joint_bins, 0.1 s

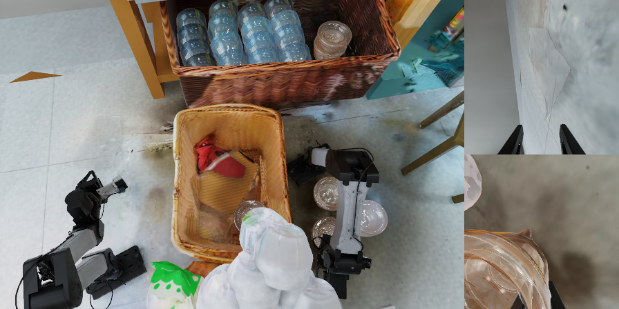R joints 147 116 85 -71 -11 -79, -294 -254 62, 7 -27 -96, -70 68 -24, 19. L joints -12 70 6 41 0 90, 308 335 89, 90 -19 -40, -39 8 -92, 40. Camera -210 61 1079, 33 -18 -92, -48 -88 0

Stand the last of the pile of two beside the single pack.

128 128 128 129 128 128 0 128 128 128 128 128 128 107
